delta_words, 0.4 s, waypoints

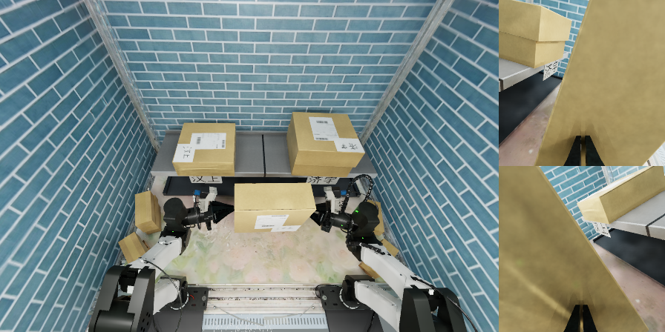R 213 652 345, -94 1 33, 31 43 85, 2. L -53 643 340, 98 -2 21, 20 -24 -95, 3. Camera 881, 1 77 64, 100 -2 0

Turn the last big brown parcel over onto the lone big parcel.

R left 5 up 26 near 2 tipnear 23 ccw 2 tipleft 13 open 1 L right 3 up 16 away 5 tipnear 26 cw 2 tipright 10 open 1
